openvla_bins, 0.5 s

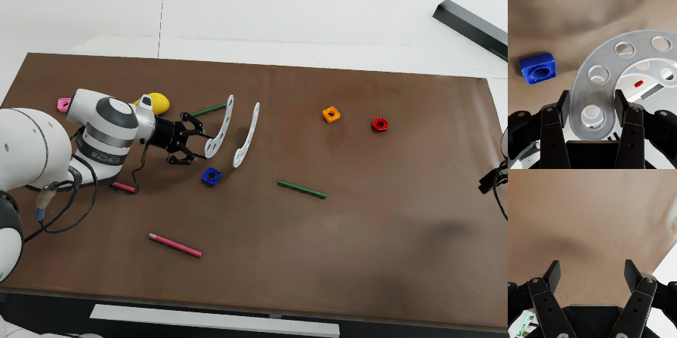R 577 37 867, -1 48 88, 93 -32 19, 76. L -131 -59 992, 77 24 59, 30 -95 0, 53. Camera 929, 1 -48 -87

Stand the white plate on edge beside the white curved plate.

128 128 128 128 128 128 224 128 130 133 128 128 128 36
